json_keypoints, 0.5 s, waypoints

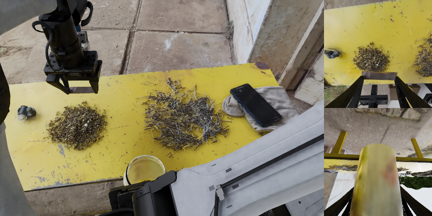R 102 24 87, 70 6 -72, -8 100 1, 83. L 354 148 112, 0 1 -100, -14 -99 -1, 66. Camera -80 24 556, 61 -10 -79, -16 -99 0
{"right": {"points": [18.9, 16.5, 172.9, 106.6, -27.6, 86.6, 98.3, 75.2, 87.3]}, "left": {"points": [354.1, 146.8, 231.9, 347.7, 105.2, 111.6, 359.6, 190.4, 112.2]}}

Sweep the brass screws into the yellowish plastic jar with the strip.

{"right": {"points": [45.1, 2.0, 228.0, 121.2, -57.2, 144.0, 136.4, 30.1, 143.0]}, "left": {"points": [392.1, 178.3, 215.2, 385.8, 141.2, 95.4, 402.8, 213.4, 95.1]}}
